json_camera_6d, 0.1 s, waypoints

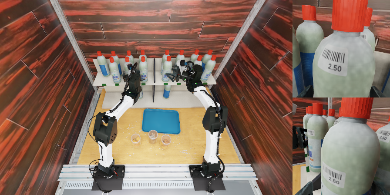R 162 -190 841, -90 -36 23, 43 -76 49, 73. L -119 -188 835, -35 -77 54, 94 -32 16, 72. Camera 902, -1 -63 -78
{"right": {"position": [0.162, -0.190, 0.841], "rotation": [-0.001, -0.537, -0.844, 0.426, -0.764, 0.485], "gripper": 0.073}, "left": {"position": [-0.119, -0.188, 0.835], "rotation": [-0.050, -0.559, -0.828, 0.936, -0.316, 0.157], "gripper": 0.072}}

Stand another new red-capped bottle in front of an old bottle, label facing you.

{"right": {"position": [0.192, -0.160, 0.849], "rotation": [-0.010, -0.642, -0.766, 0.429, -0.695, 0.577], "gripper": 0.073}, "left": {"position": [-0.105, -0.147, 0.841], "rotation": [0.000, -0.653, -0.758, 0.938, -0.262, 0.226], "gripper": 0.073}}
